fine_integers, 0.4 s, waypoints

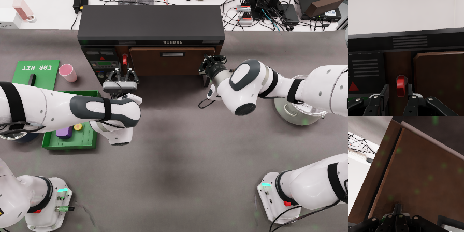R 531 -179 316, 90 23 -37, -35 88 -32, 1. L 502 180 292, 100 3 1, 3 -100 -5, 33. Camera -57 0 1049, 39 -4 -92, -3 -100 3
53098,-17908,31585,-5690,18624,-656,58,50168,18041,29184,-21739,247,-21915,3334

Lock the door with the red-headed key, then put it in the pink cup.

54503,-17743,31785,-5960,18617,-530,38,52362,17785,29184,-21894,680,-21816,3361
